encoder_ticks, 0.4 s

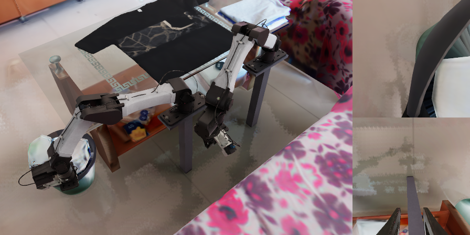R joints 108 143 101 -44 3 -70, -139 218 354, 3 8 -100, 3 100 8, 32. L joints 79 172 126 -40 16 5, 144 717 219, 28 0 -96, 92 -28 27, 5. Camera -642 733 1339, 53 -38 -76, -61 -79 -3
3281,3680,3202,1544,2081,1252,32,2943,4010,3479,1591,2226,2101,5

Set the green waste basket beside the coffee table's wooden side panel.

3281,3680,3202,1544,2081,1252,33,2939,4007,3476,1596,2223,2092,30
